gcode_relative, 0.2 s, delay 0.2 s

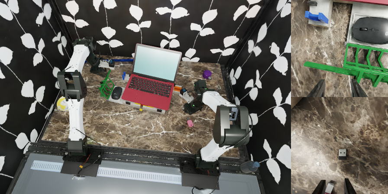R 305 -250 50, 16 19 -97, 61 -79 -5, 26. L 481 282 122, 9 -32 -94, -100 1 -10, 36. Camera -175 -28 909, 54 4 -84, 9 -100 2

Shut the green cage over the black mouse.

T1 G91 G1 X-0.4 Y-0.1 Z-0.4 A0.0 B0.3 C0.0 S27.0
T2 G91 G1 X-3.7 Y7.8 Z-7.0 A1.4 B0.7 C-1.3 S36.0
